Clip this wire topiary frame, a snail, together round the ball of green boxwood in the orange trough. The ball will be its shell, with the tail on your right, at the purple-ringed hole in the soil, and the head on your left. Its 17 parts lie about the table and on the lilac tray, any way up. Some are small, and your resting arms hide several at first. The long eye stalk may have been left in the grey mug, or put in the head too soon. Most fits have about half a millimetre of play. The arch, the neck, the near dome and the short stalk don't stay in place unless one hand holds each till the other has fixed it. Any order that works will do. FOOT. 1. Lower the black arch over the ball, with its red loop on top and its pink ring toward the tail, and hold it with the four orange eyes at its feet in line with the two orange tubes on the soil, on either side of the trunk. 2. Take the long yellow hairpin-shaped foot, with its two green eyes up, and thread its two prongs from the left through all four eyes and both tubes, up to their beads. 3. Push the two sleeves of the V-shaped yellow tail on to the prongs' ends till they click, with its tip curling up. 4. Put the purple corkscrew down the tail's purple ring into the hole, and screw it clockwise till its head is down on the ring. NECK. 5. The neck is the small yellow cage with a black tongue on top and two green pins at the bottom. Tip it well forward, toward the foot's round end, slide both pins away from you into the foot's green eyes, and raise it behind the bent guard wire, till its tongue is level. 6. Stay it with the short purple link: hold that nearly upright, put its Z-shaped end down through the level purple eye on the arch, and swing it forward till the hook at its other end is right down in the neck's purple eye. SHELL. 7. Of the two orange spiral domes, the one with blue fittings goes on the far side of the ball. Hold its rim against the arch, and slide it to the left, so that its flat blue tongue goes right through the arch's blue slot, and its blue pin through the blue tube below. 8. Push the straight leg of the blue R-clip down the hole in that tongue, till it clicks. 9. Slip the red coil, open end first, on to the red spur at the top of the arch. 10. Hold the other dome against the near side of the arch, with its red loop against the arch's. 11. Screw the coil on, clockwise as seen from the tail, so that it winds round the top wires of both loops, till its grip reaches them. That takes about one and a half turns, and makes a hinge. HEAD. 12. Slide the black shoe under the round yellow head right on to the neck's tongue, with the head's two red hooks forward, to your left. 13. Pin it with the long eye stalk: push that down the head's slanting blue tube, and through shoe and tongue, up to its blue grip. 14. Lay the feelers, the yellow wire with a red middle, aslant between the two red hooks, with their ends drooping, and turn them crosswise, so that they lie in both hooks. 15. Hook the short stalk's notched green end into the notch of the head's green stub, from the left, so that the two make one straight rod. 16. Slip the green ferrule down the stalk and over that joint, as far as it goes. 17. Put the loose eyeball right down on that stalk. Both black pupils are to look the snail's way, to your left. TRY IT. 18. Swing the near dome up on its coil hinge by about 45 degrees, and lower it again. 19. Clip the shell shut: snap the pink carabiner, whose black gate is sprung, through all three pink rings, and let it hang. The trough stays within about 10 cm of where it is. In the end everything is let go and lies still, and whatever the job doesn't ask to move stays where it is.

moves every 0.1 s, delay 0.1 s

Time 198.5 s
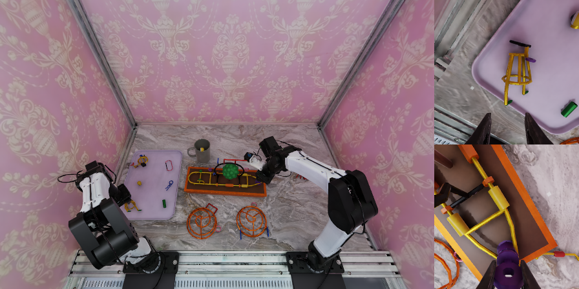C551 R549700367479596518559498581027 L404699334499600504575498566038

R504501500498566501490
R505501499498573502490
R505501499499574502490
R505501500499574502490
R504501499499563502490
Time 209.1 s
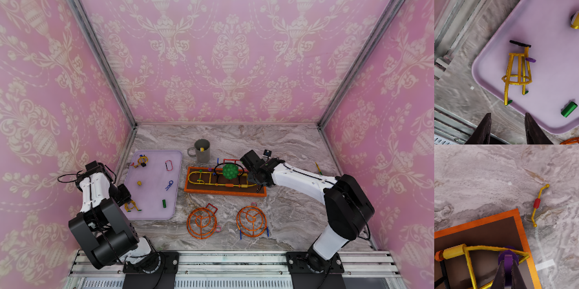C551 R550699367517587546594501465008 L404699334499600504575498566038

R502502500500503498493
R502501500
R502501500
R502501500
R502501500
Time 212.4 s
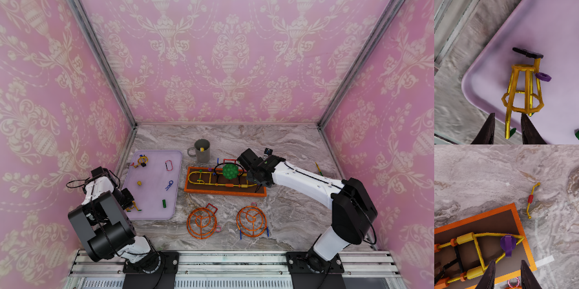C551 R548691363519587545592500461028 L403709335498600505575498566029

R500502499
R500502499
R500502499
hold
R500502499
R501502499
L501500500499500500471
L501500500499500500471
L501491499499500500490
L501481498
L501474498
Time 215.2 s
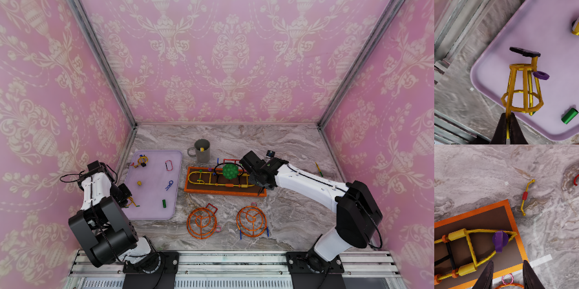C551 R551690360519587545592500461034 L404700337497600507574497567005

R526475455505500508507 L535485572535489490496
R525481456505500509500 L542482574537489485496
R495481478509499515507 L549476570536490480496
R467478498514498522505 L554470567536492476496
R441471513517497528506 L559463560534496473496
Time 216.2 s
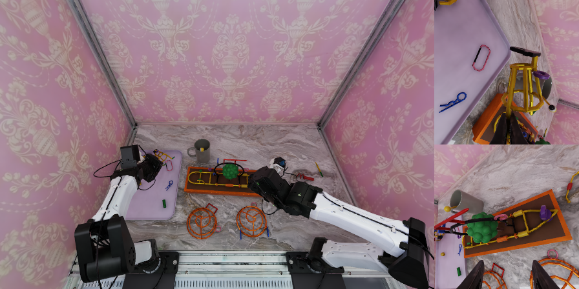C551 R535669349476567571581554476053 L442681377531565569546426549005

R424428509515493542500 L575443505519516465496
R424429512513493540500 L574441496517519465496
R424444528510494532511 L568443487514520468496
R426458541508495526511 L563446481512521470496
R431471548507495521511 L549456480509519476496
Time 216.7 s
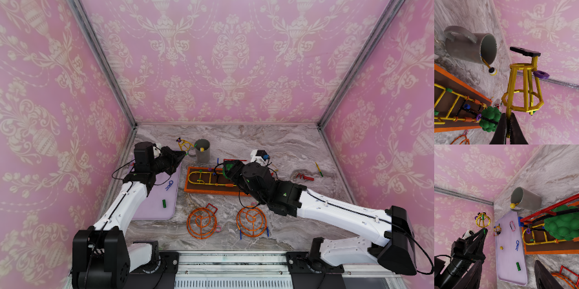C551 R509653354450542576555583490060 L469663377563535569519406529005

R437479549506496518505 L538464481508517481496
R450481539506495516500 L523476487506511488496
R458480530507495514500 L514484491506508492496
R473479517506495512500 L509490493505506495496
R482477509505496510500 L507493494505505497496
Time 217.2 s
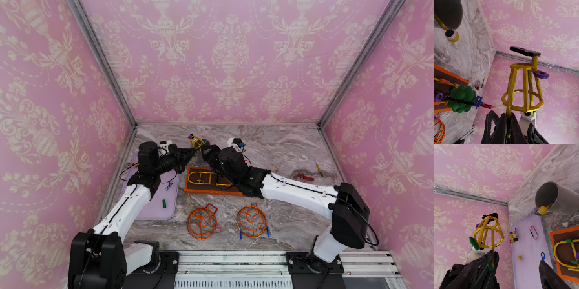C551 R490654370445534576545589493068 L479654373576520562505403525005

R489478504505497508500 L506494495505504498496
R490480504504497507500 L506495495505504498496
R491482504504498506500 L505495496504504499496
R492483503503498506500 L503494497504503499496
R493486503503498505500 L502495499503501499496
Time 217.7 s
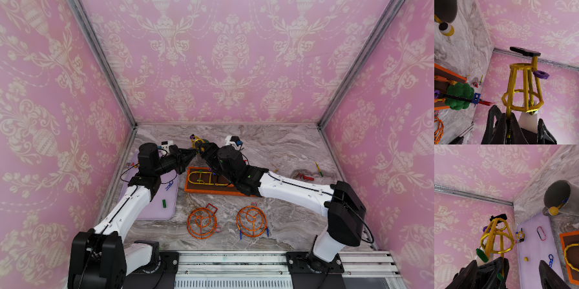C551 R488651371442530576541591496068 L480654372579517560504403523005

R495493502502498503500 L501497500
R498500502
R499502501
L499502500
L499502500
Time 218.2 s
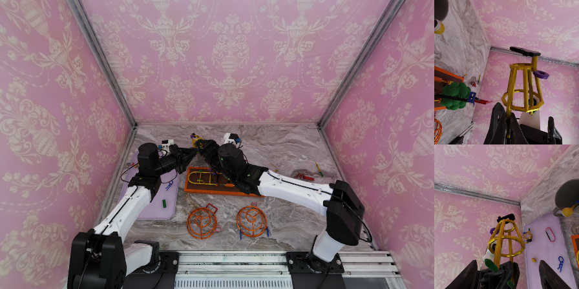C551 R486648372439525575537593498068 L481652371579515559503402520005

L499502500
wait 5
R496502505499500499493
R493503510499500499493
R491504513
R493505511498499499500
R496504506
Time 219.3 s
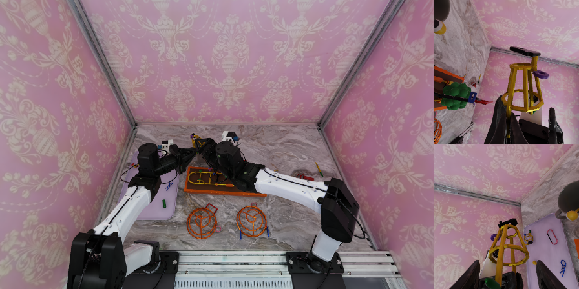C551 R484648375440525576537593498062 L481652371579515559503402520005

R496502504
R495502505
R494503506
R494505507
R495505506
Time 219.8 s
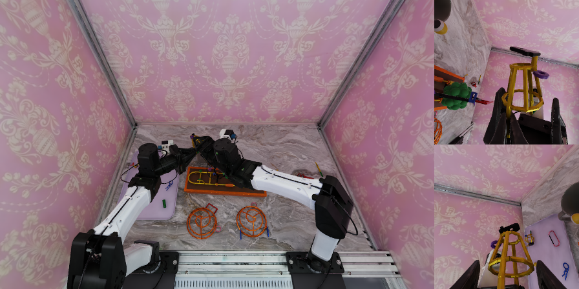C551 R482649378439525575537593498062 L481653371579515559503402521005

R497504504
R499503501
hold
hold
R500501500498500499460
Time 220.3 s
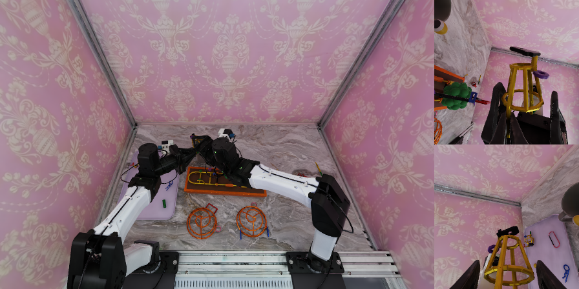C551 R481650379439526575537593498062 L481653371579515559503402521005

R500501500498500499460
R500501500499500499460
R500501500499500499460
R500501500499500500460
hold
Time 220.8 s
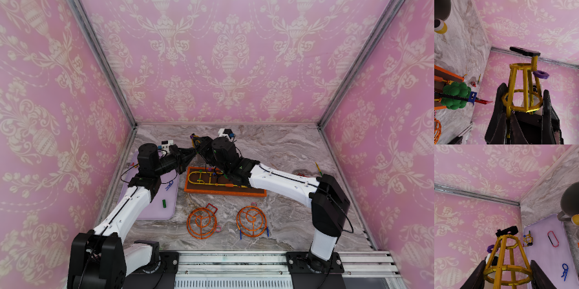C551 R481650379439527574538593497048 L481652371579515560503402521005

hold
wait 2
L500500501501501501514
L500500501501501501510
L500500501501501501507
hold
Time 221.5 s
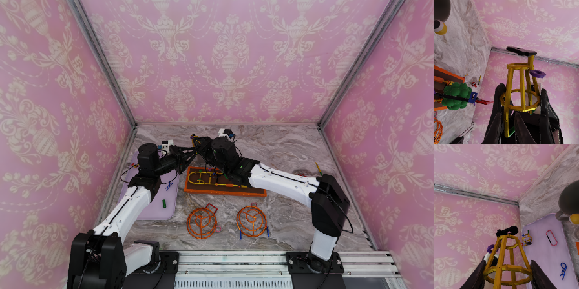C551 R481651379439529574539592496048 L481653371579515560504402520015

R499498500
R499498500
R500498500 L494498496499500499500
R500497500 L489497492
R500498500 L485496490499499499500
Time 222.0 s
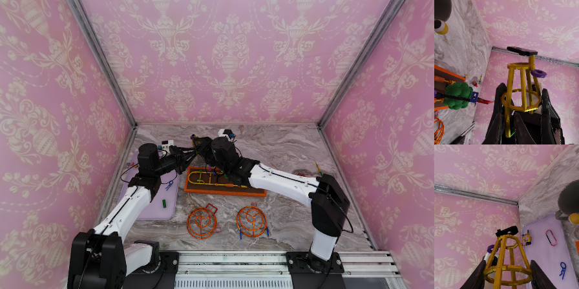C551 R481651379439529574539592496048 L480653371579516559504402520015

R500498500 L487496489
R500498500 L490499489
L492502490
L492503490
L493503490
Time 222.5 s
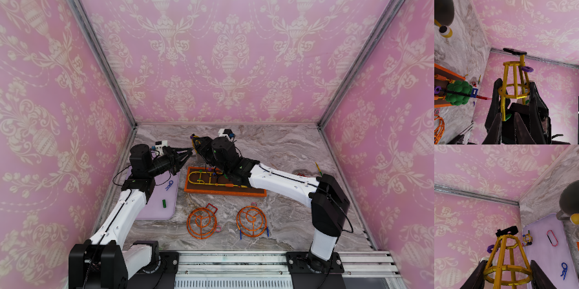C551 R481650379439528574538592496048 L475651369578515560503402520015

L493502489498500499500
L493502490
L495502492
L497503494
L499504496
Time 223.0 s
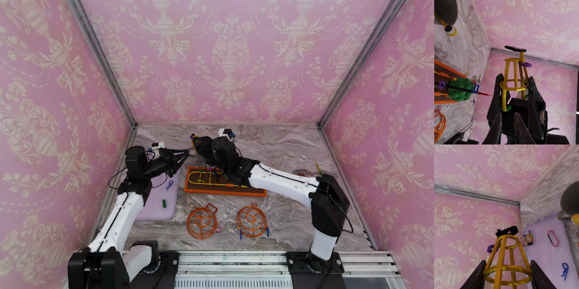C551 R481650379439527574538593497048 L473650367578515560503402520015

L499504496
L499503497
L499503497
L499502497
L499500498
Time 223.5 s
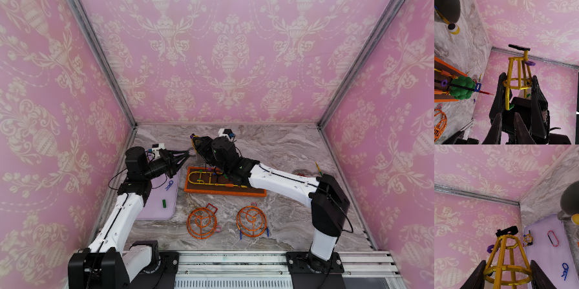C551 R481650379439527574538593497048 L473651366579515560503402522015

hold
hold
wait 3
R505495495505492497490
R510491491509483495490
R518484482516474494490
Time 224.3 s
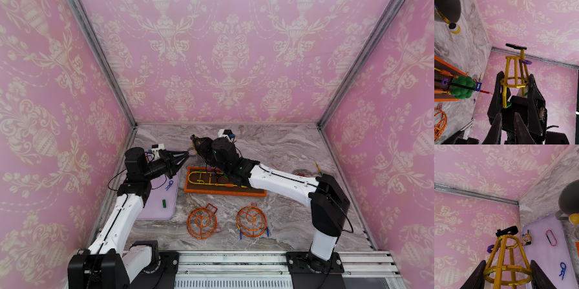C551 R481651379439528574538592497048 L473651366579515560502402522015

R521468475522467495490
R521458464528463497490
R519456457531460498490
R520464450534460499490
R521471446535460499490
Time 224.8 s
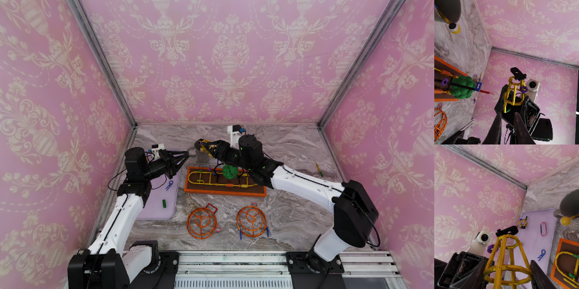C551 R494648371418522552542585531048 L473651366579515560502402522015

R524476442537462500490 L512494496500506502510
R526476440538462502490 L524487493499513503510
R527478439538464503490 L539475485500523505523
R528480440538466504490 L549466478500530505518
R523485447532472504490 L550472469500532505510
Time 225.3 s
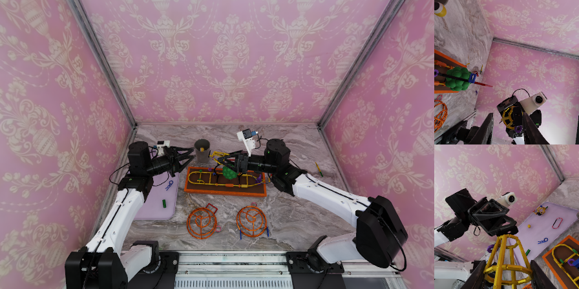C551 R505644354403509521522565573048 L480646364585518549508403521037

R519488455527477504490 L548482463498532504500
R510491470518484503490 L537495466497527503515
R505493481512490502490 L528501472496522502515
R502495489507494502490 L525502473498521501520
R502496493504496501490 L528500470499523500513
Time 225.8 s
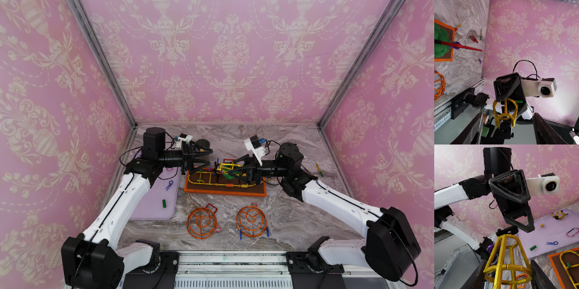C551 R511641343400503501502545589048 L496639353596521516518403517059

R502496494503497501490 L528497468500524499509
R502496495502498501490 L526496468500523498500
R502496497 L517496477500516498500
R502497498 L509497486501509498500
R501498499 L504496494501505498500
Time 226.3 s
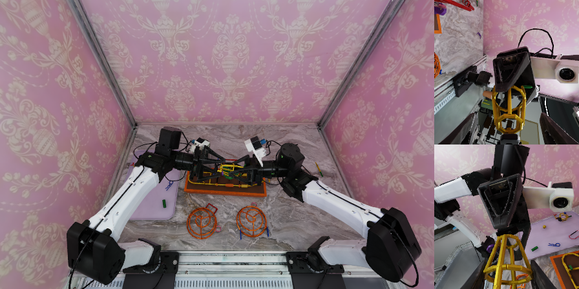C551 R511640341400502498500543590048 L505640343597521492522403514071

L503496497501503499500
L503497497501503499500
L503497498
L503497498
L502497499
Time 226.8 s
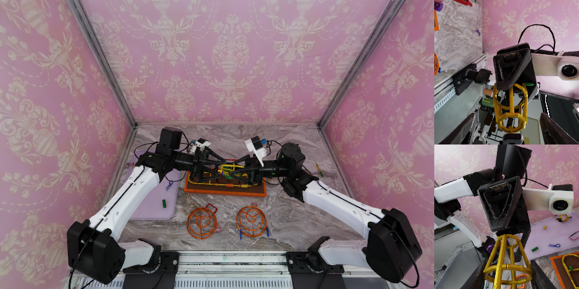C551 R511640341400502498499542591048 L505639342597520490521403512071

hold
hold
hold
hold
L508502500499500500493
L514503500499500500493
